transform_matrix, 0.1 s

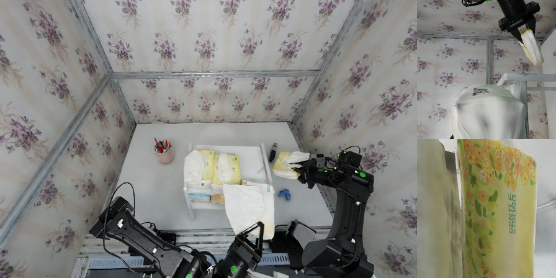R 219 -280 270, 62 59 -52, -41 -33 -85, 22. L -31 -67 386, 74 -68 1, -1 -2 -100, 37. Camera -131 69 876, 64 -2 -77, -2 -100 1
right matrix: 0.674 -0.407 0.617 0.219 -0.738 -0.328 0.589 -0.280 -0.037 -0.853 -0.521 0.270; gripper: 0.022
left matrix: -0.676 -0.011 0.737 -0.031 -0.737 -0.020 -0.676 -0.067 0.022 -1.000 0.005 0.386; gripper: 0.037

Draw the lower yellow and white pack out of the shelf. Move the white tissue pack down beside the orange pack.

right matrix: 0.536 -0.277 0.797 0.252 -0.843 -0.220 0.490 -0.292 0.040 -0.935 -0.352 0.371; gripper: 0.000
left matrix: -0.766 -0.018 0.643 -0.066 -0.642 -0.040 -0.766 -0.064 0.040 -0.999 0.019 0.343; gripper: 0.000
